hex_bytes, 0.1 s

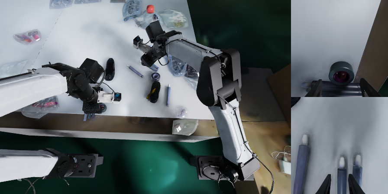R -9 526 463, -42 85 31, 61 1 79, 31. L -218 518 197, 0 100 2, 9 2 -100, 62. Camera 554, -1 91 42, 100 1 0

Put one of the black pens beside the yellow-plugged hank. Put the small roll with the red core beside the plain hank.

7F6805825800800800AB6803801823800800800581
